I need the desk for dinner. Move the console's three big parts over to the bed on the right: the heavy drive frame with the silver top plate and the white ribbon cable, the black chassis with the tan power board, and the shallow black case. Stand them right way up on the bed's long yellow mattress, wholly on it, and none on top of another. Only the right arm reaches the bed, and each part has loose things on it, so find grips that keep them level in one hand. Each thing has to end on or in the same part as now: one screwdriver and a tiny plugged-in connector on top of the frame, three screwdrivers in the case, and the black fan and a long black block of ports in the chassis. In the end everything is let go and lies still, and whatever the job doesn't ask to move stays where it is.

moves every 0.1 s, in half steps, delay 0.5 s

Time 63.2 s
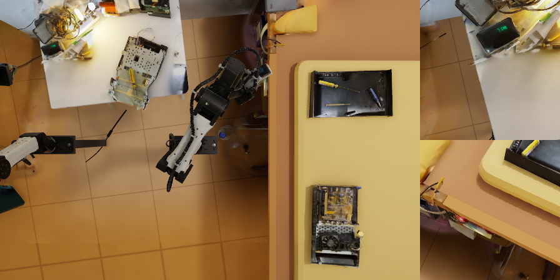C591 R539745297566569531549493413027 L333757311504587548600500492031

R359568511492486509500
R360572504488490508500
R360576498485494505500
R359574490483498503500
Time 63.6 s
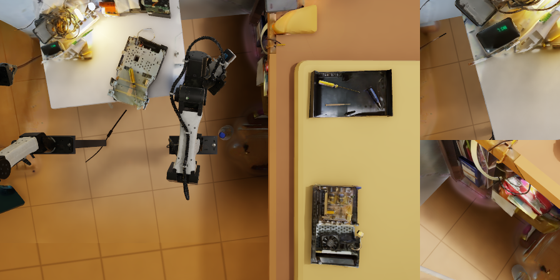C591 R512756308548574546572496431027 L333757311504587548600500492031

R359572484485500502500
R362566478487502502500
R362556476490502502500
R356546479494502503500
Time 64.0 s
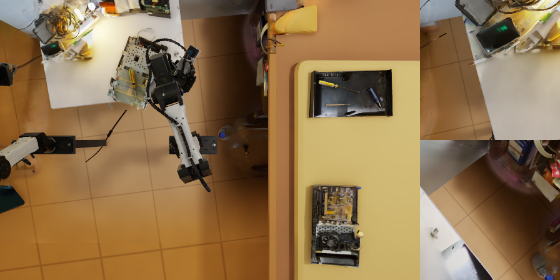C591 R487764312535577553584500445027 L333757311504587548600500492031

R353544479494502503500
R359546479493502502500
R365548478490502502500
R382544478489502500500
